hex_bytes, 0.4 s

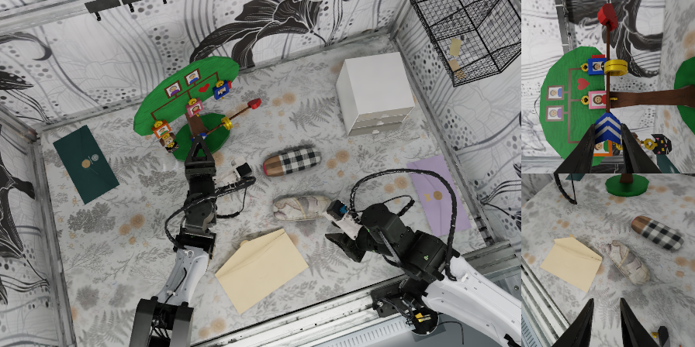R 175 964 143, -61 74 27, 54 15 83, 36. L -143 887 335, -9 -1 100, -7 100 1, 31. Camera 1112, 0 96 28, 100 0 0

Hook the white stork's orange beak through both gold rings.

7238CB77C70A6AEB34A057FE801808800800800FFF
